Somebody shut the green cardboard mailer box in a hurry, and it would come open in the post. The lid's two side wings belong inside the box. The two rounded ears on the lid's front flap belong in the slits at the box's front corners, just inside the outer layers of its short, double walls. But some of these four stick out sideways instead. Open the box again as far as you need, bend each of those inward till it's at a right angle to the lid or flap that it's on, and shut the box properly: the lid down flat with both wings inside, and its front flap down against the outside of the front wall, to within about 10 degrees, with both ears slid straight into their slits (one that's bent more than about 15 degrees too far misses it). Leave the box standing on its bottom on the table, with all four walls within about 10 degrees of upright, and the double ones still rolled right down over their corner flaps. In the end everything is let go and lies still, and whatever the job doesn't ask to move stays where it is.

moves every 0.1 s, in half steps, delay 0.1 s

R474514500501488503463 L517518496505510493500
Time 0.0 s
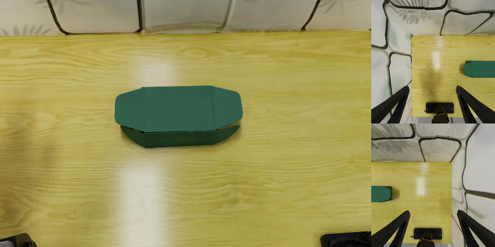C565 R604587331496588548600502505092 L428589322497589546600499508092

R446528499505476504463 L532536492509518489500
R433532500507472505480 L541542491513524486500
R421522502517466507500 L548530494520530483500
R419512507522464509500 L552524500527534481500
R424510509522466509500 L549522501525532482500
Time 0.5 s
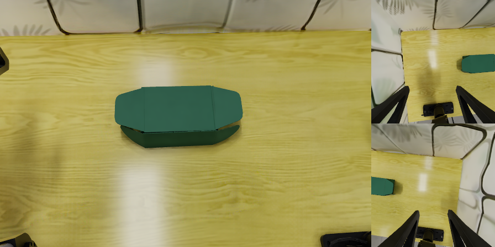C565 R594596329488589543598504518056 L433599319507589546600492499092

R419510512521464511500 L553526503526534480500
R416514515521462511500 L554524505527534481500
R419512512520464510500 L551524502526532480500
R417510511521464511500 L554522501526534480500
R415510512521464513500 L556524502528536479500
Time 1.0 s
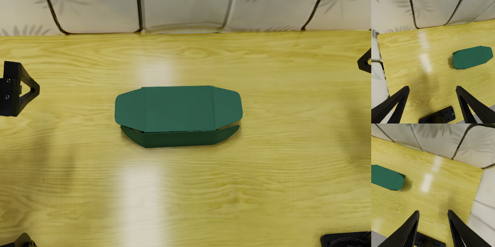C565 R580604329475587543592507539056 L441609317525583549597482482092

R420508510521464513500 L552522500526534479500
R417510511521464513500 L555524499526534479500
R414510509522462514500 L556522502529536477500
R416510508520464515500 L555520499528534479500
R416510510520462515500 L557520498528534479500
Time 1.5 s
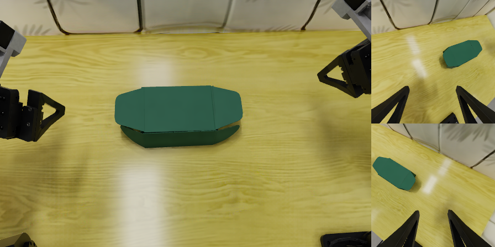C565 R566612329463584539581509557056 L449620315543576549589472465092

R412512513520462515500 L559520499529536477500
R413514511518462514500 L555518497529534477500
R411522510515462515500 L558520496529536477500
R409522510515460515500 L561520495530538476500
R414518509515462515500 L559518494527536477500
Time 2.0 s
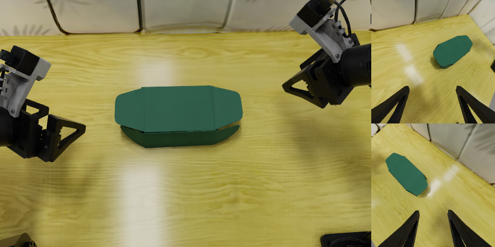C565 R553619329450580535567510573056 L457629313558566548579467449092

R410518508515460515500 L561522495527536477500
R407520509517460516500 L560526497526538474500
R413518507515462515500 L556526495525536476500
R410520503515462517500 L558530507526534474500
R407520504516460518500 L563532516529536473500
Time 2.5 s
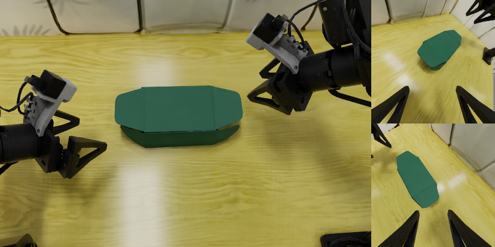C565 R538626329441576526549510586056 L466639310573555540564463433092

R410518501515462517500 L561530519526534474500
R409522501515460517500 L542506518524524480500
R413518500515460517500 L525482517523514486500
R415514501515460517500 L515472511518508488500
R434498503513470516500 L513480499509508489500
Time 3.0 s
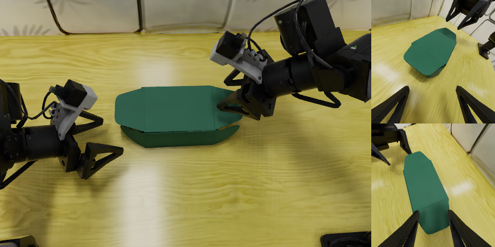C565 R525636329433573514530509595056 L473646313582546535552466422092

R437486506515474517500 L514484493503506488500
R439476511514476519500 L513486490500506489500
R437478510515476517500 L511490489499506491500
R445482507511478515500 L508492492499504493500
R451482503511480515500 L504496495
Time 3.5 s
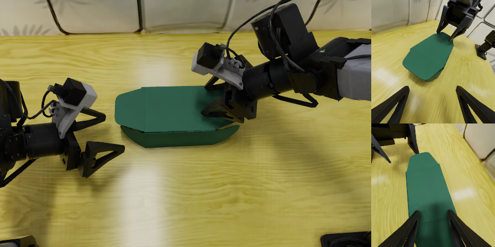C565 R518640329430571508518507598056 L474644313584541534549467419092

R455480505509482515500 L502500496
R456480506510484513500
R456480506510484513500
R457480504508484512500
R461480505508486512500
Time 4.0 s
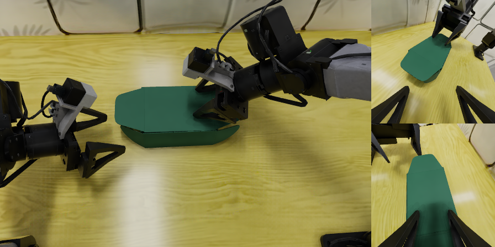C565 R514642328428569505512506599056 L475643313585540533548466419092

R467478506506488511500
R472476504506490511500
R474474504506490511500
R474476504506490511500
R474476504504492510500
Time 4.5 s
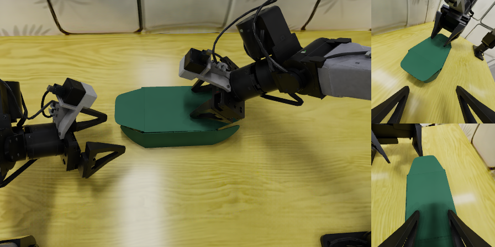C565 R512642329427569504509505599056 L475643313585540533548466419092

R480480502504494510500
R487488499502496505500
R494496498
hold
hold
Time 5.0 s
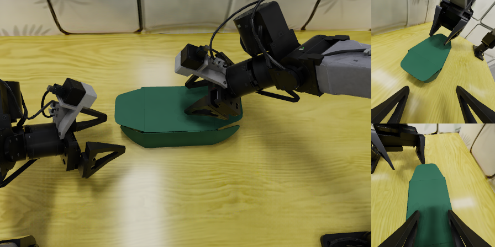C565 R509639329424565503506503600056 L475643313585540533548466419092

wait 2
R488518493 L514506502
R477534484500498500500 L532512502497498501500
R479542487 L543516507497496501500
R494544493 L543512520502492501500
R509534499497506497500 L540506534504488500500
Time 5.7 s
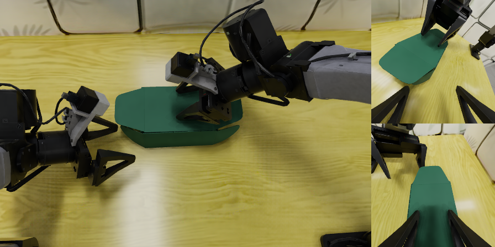C565 R505642327423564500502502600056 L480647309587541528545460420092

R513526499497508497500 L540502539506486500500
R513522499495508496500 L530494526509486499500
R514522497495508496500 L523486512510486498500
R514522497493508495500 L516484498508486497500
R515524495493508495500 L515478491510486498500
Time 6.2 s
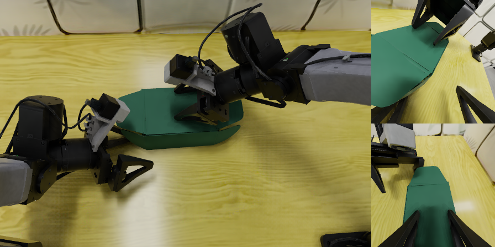C565 R505643328423563501502501600056 L488651307586544527547454425092

R514520497495506496500 L511472489510486496500
R511516500496506494500 L509472489510486496500
R513516499496504494500 L505474489509486495500
R513516499497504492500 L505474487509488495500
R512516497497504492500 L504470484508488497500
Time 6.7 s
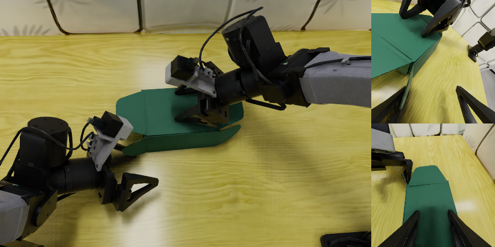C565 R505644327422563502503502600056 L490651298586543529549451428092

R510514496496502494500 L507468479506490496500
R510514496496502494500 L509462478508492501500
R510514496496502494500 L511462479509494504500
R511514494496502494500 L514462487520500510500
R510514496497502492500 L517460496528506516500
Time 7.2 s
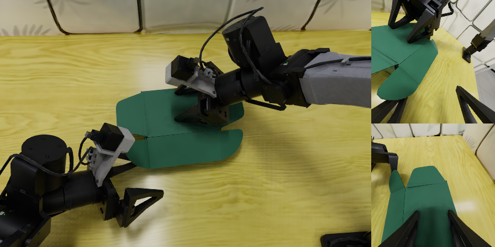C565 R505644327422562502503502600056 L492644292586539531548455424092

R510514496497502492500 L518444510541510517500
R511514494497502492500 L519422523553514518500
R510514496497502492500 L511398526561514515500
R510512496496502494500 L503384525564514514500
R510510498498502495500 L498394521554512512500
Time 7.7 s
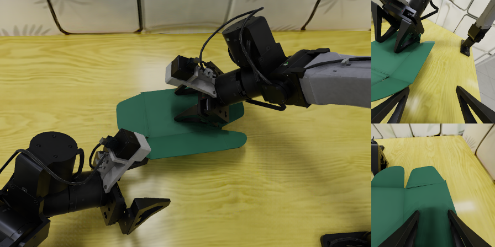C565 R505644327422562502503502600056 L496637289585543529543473414092

R508510497498502495500 L479430539544508510500
R508512497498502495500 L463464558533506509500
R508510497498502495500 L458482563526504506500
R508510497498502495500 L474480552521514507500
R508510497498502495500 L490472539522520505500
